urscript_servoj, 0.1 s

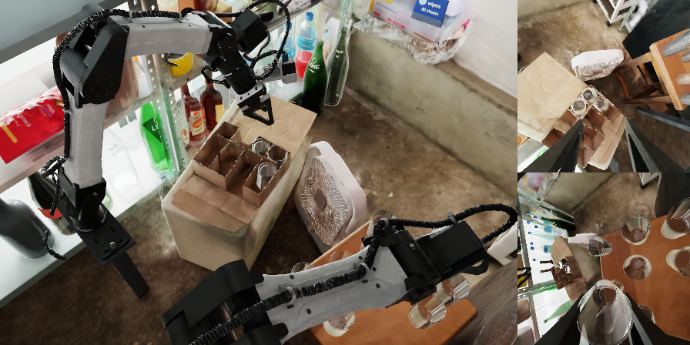R joints -20 84 62 -45 -28 9, 337 -269 273, 49 32 -81, -25 -84 -48, 50. L joints -3 113 87 -46 28 24, 435 130 232, 26 -49 -83, -56 -78 29, 57. Camera -32 -327 960, 39 40 -83, 72 -69 0
servoj([-0.3469, 1.4585, 1.0826, -0.7826, -0.4825, 0.1513]) # right
rq_move(120) # right
servoj([-0.0484, 1.9718, 1.5268, -0.8068, 0.4969, 0.4123]) # left
rq_move(101) # left

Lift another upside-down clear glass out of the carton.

servoj([-0.3960, 1.3757, 1.0342, -0.8077, -0.3581, 0.0840]) # right
rq_move(238) # right
servoj([-0.0714, 2.0846, 1.6261, -0.9444, 0.3567, 0.4150]) # left
rq_move(102) # left
